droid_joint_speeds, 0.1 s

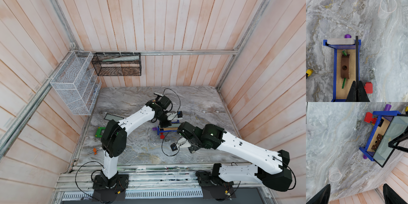R joints 60 68 68 -72 21 -56, 173 -134 198, 45 6 -89, 82 37 43, 80. L joints -43 112 96 -51 21 39, 295 -59 135, 2 -52 -86, -100 -5 1, 4. Camera -117 59 880, 63 -1 -78, -2 -100 0

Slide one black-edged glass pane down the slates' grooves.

[0.00, 0.00, 0.00, 0.00, 0.00, 0.00, 0.13, 0.00, 0.01, -0.14, 0.15, 0.00, 0.00, 0.98]
